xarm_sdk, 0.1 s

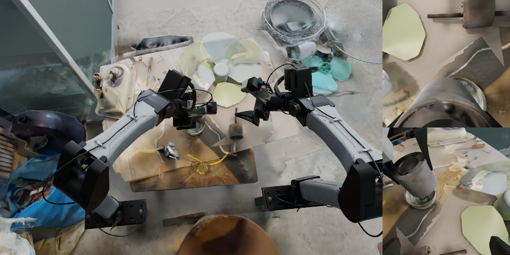R 306 -148 156, 31 79 -53, 93 -38 -1, 92. L 296 6 115, 14 -50 -85, -98 7 -21, 70. Camera -18 37 894, 32 -2 -95, -9 -100 -2
right.set_servo_cartesian([305.6, -147.8, 155.6, -178.8, -58.3, 66.9])
right.set_gripper_position(844)
left.set_servo_cartesian([296.1, 6.3, 114.6, -166.4, -28.6, -100.8])
left.set_gripper_position(645)

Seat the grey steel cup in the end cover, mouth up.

right.set_servo_cartesian([305.8, -147.7, 155.5, -178.8, -58.2, 66.9])
right.set_gripper_position(850)
left.set_servo_cartesian([287.1, 12.8, 100.7, -168.7, -27.5, -99.8])
left.set_gripper_position(272)
